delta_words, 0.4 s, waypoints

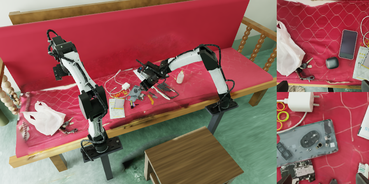R 45 855 954, -42 83 36, 62 -3 79, 82. L -345 604 751, -21 87 45, 92 2 39, 94. Camera 925, 0 69 72, 100 0 0

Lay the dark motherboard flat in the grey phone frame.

R left 6 down 2 near 37 ccw 7 tipleft 1 open 1 L right 0
